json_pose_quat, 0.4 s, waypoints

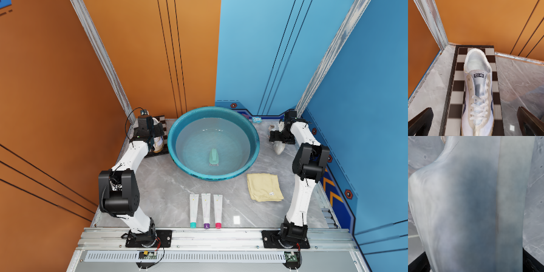R 516 -399 59, 30 -5 -95, -15 -99 1, 95. L 492 355 201, 81 22 -54, 26 -96 1, 95. Camera -124 57 882, 64 1 -77, 1 -100 0
{"right": {"position": [0.516, -0.399, 0.059], "rotation": [0.016, 0.985, -0.073, 0.153], "gripper": 0.095}, "left": {"position": [0.492, 0.355, 0.201], "rotation": [0.059, -0.870, -0.119, -0.474], "gripper": 0.095}}

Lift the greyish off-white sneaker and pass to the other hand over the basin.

{"right": {"position": [0.516, -0.399, 0.043], "rotation": [0.019, 0.987, -0.076, 0.140], "gripper": 0.092}, "left": {"position": [0.493, 0.355, 0.199], "rotation": [0.056, -0.872, -0.114, -0.473]}}
